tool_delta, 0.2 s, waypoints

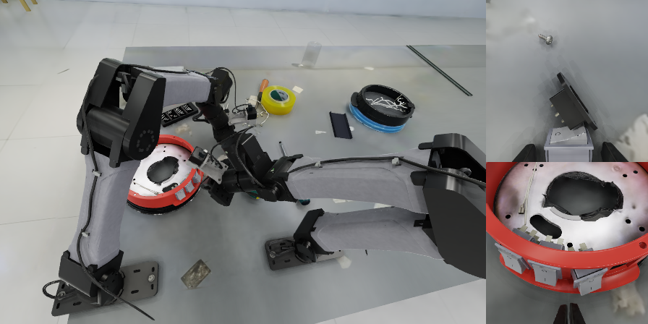R -56 494 267, -71 67 22, 31 1 95, 3. L 14 536 475, 44 89 9, 21 -1 -98, 52. Camera 555, 8 81 58, 100 -9 0

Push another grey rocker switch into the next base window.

R499508494500501500499 L500500500500500500499
